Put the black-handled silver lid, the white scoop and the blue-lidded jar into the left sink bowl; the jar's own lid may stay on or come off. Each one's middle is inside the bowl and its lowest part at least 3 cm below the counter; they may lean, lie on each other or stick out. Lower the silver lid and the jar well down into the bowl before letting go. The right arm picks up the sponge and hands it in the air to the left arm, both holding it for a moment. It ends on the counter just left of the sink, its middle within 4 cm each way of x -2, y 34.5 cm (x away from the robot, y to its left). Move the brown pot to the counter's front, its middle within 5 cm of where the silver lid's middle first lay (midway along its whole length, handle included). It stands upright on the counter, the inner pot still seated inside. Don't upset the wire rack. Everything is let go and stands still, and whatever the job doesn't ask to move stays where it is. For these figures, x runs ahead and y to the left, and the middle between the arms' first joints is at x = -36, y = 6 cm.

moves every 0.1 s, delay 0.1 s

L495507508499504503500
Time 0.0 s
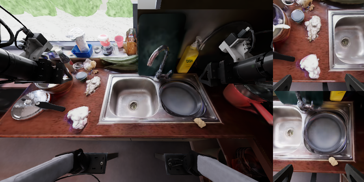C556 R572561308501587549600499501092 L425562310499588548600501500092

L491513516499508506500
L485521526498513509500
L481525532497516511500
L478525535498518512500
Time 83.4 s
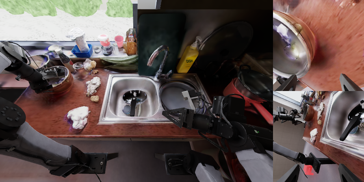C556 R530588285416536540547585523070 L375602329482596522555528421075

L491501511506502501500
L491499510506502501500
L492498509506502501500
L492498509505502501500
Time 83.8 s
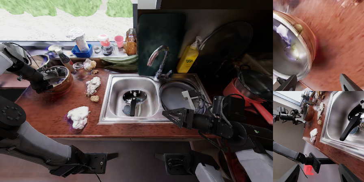C556 R530588285416536540547585523070 L375602330482596522554529421075

L492498508505502501500
L493498507504502501500
L495498506503501501500
L498498504
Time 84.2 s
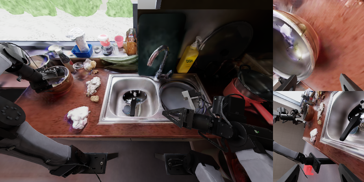C556 R530588285416536540547585523070 L373602331481595525553531421075

L499499503
hold
hold
hold
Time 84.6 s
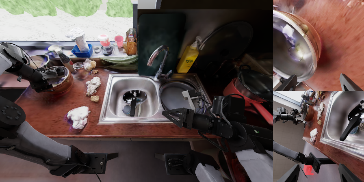C556 R530588285416536540547585523070 L373603332481595526553532422075

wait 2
L498511501
L495524502
L493538506
L492547508
L490548512
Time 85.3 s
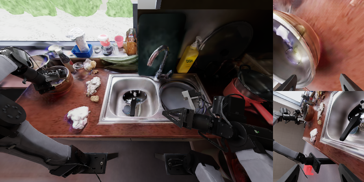C556 R530588285416536540547585523070 L372612333482595526553531421075

L491535510
L492523508
L494515506
L496509503
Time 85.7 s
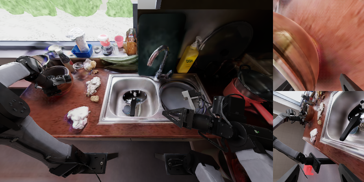C556 R530588285416536540547585523070 L369620337481595527553532422075

L498509500
L500508497
L500507496
L501507495
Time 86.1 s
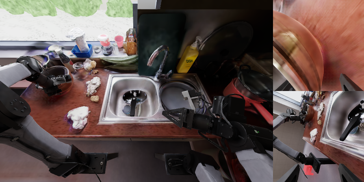C556 R530588285416536540547585523070 L369621338481594528552534422075

L501507495
L501505496499500499460
L500503498500500499460
L500501499500500500460
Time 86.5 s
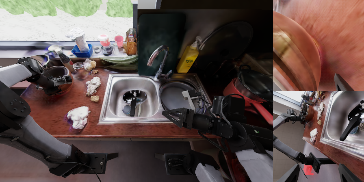C556 R530588285416536540547585523070 L368622338480594528553534422036

L502502497499500499464
L505503495498500498474
L499497502501500501484
L498495504502500501485
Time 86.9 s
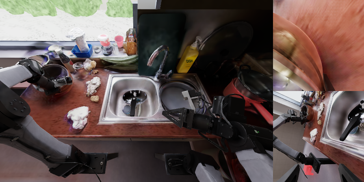C556 R530588285416536540547585523070 L370624335483595525553531421016

L498495504502500501485
L500489501
L502484498
L505476493501499501490
L508469489500499500490
L509464487
L510460484
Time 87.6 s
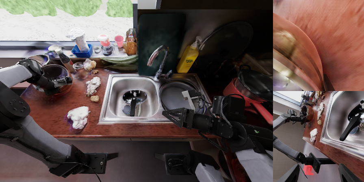C556 R530588285416536540547585523070 L371624334484596523553528420016

L506461490
L502463496504499503490
L497464503507499505490
L495464506508499506490
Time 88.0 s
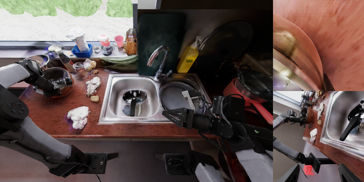C556 R530588285416536540547585523070 L374623329488598517554521419016

L495464507508499506490
L494464507508499506490
L494465508509499506490
L492465511510499507490
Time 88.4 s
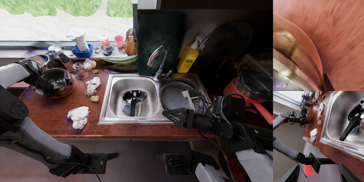C556 R530588285416536540547585523070 L375622327490598514555517418016

L489467515511499508490
L487470518512500508490
L487476518511500507490
L488484517509500506490
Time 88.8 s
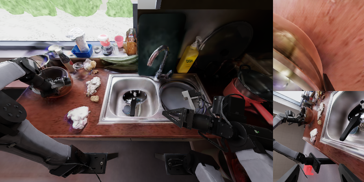C556 R530588285416536540547585523070 L376617326488598517555521419016

L488490516507500505490
L490493514506500504490
L493495511504500503490
L495498507503500502490
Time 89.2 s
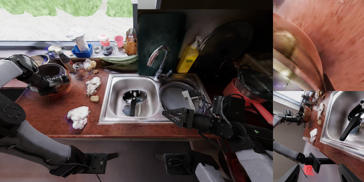C556 R530588285416536540547585523070 L373614330484596522554527420016

L497501504
L499502501
L500503500
L500503500
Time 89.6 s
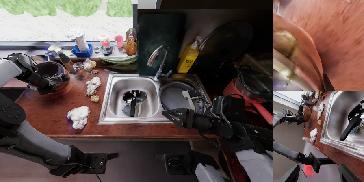C556 R530588285416536540547585523070 L372614330483596524553529421016

L497502486498497499490
L494501471497494498490
L489502459495490496490
L488504449494488496490
L491505447493488495490
L495509446492489493490
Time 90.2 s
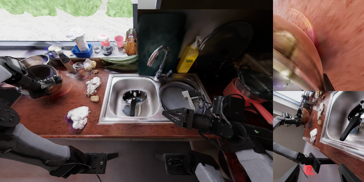C556 R530588285416536540547585523070 L365613322481596522561529427016

L497512448492489493490
L499513450492490492490
L503513455492492492490
L507516464493494493490
